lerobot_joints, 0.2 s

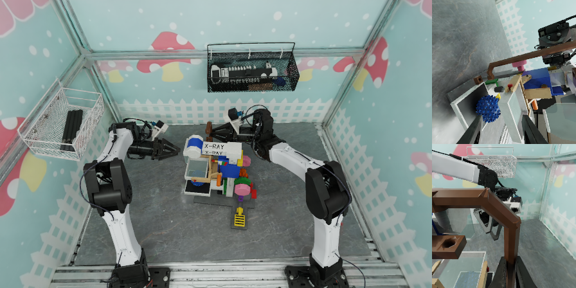R joints 24 115 88 21 -59 -5, 432 50 284, 12 99 -6, 99 -12 -1, 12. L joints 8 119 103 -82 71 33, 402 199 208, 9 -94 -32, -36 -33 87, 47. Camera -121 48 892, 63 -1 -77, -1 -100 0
{"right_j1.pos": 24.3, "right_j2.pos": 115.5, "right_j3.pos": 88.2, "right_j4.pos": 21.0, "right_j5.pos": -58.8, "right_j6.pos": -5.1, "right_grip.pos": 13, "left_j1.pos": 7.6, "left_j2.pos": 119.5, "left_j3.pos": 103.1, "left_j4.pos": -82.4, "left_j5.pos": 70.9, "left_j6.pos": 32.7, "left_grip.pos": 50}

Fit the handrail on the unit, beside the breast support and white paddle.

{"right_j1.pos": 24.5, "right_j2.pos": 114.7, "right_j3.pos": 88.6, "right_j4.pos": 19.4, "right_j5.pos": -58.6, "right_j6.pos": -5.6, "right_grip.pos": 0, "left_j1.pos": 7.6, "left_j2.pos": 119.5, "left_j3.pos": 103.1, "left_j4.pos": -82.4, "left_j5.pos": 70.9, "left_j6.pos": 32.7, "left_grip.pos": 51}
